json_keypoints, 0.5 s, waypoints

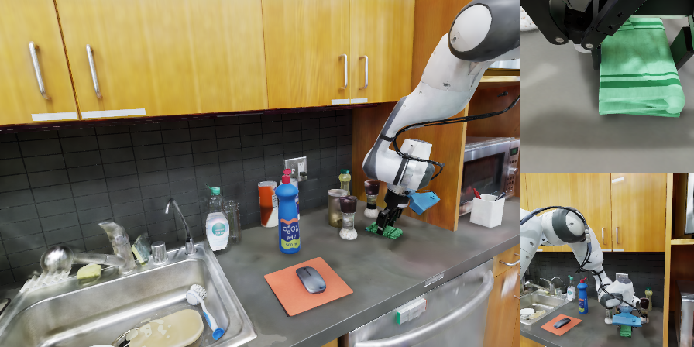R 596 -158 12, 28 6 -96, 23 -97 0, 62. Camera -21 575 441, 90 -38 -21, -40 -91 -8
{"arm": {"points": [561.7, -166.1, 126.6, 586.4, -118.4, 11.7, 605.3, -198.3, 11.9]}}

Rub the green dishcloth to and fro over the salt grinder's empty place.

{"arm": {"points": [475.0, -189.6, 126.3, 501.6, -161.8, 10.7, 511.2, -202.3, 10.7]}}
